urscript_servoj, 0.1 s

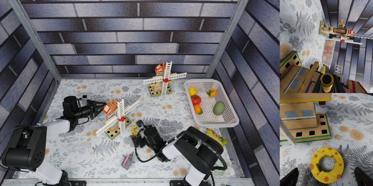R joints 45 96 22 44 6 3, 282 -50 27, 68 53 -51, 61 -79 0, 92. L joints -4 93 41 29 50 -76, 390 145 144, 53 -81 -25, 20 -17 96, 18. Camera -120 -59 874, 64 0 -77, 0 -100 0
servoj([0.7792, 1.6812, 0.3784, 0.7739, 0.1010, 0.0595]) # right
rq_move(2) # right
servoj([-0.0768, 1.6275, 0.7195, 0.5120, 0.8693, -1.3307]) # left
rq_move(207) # left

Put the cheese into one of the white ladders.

servoj([0.7826, 1.7412, 0.4062, 0.8167, 0.1221, 0.0649]) # right
rq_move(0) # right
rq_move(255) # left
